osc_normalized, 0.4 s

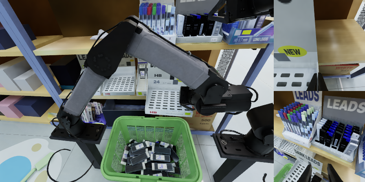R 157 -153 359, 84 42 -34, 45 -90 0, 30. L 181 -135 81, 90 0 -44, -1 -100 -2, 3. Camera -244 -1 405, 78 17 -61, 15 -99 -8

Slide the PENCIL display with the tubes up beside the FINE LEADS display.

[0.000, 0.000, 0.000, 0.000, 0.000, 0.000, 0.35, -0.021, -0.256, 0.056, -0.047, 0.086, -0.090, 0.98]
